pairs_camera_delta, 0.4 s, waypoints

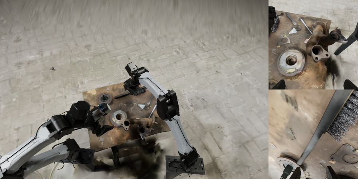R -40 15 1091, -35 45 83, 67 73 -11, 40. L -132 159 814, 72 10 69, 44 70 -57, 86. Camera 977, 2 -57 -82

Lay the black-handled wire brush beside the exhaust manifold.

R: position x=+5 y=+2 z=+10 rotation rx=-1.9 ry=+15.4 rz=+14.2 grip=-1 | L: position x=-12 y=+2 z=-2 rotation rx=+4.8 ry=+3.5 rz=-6.7
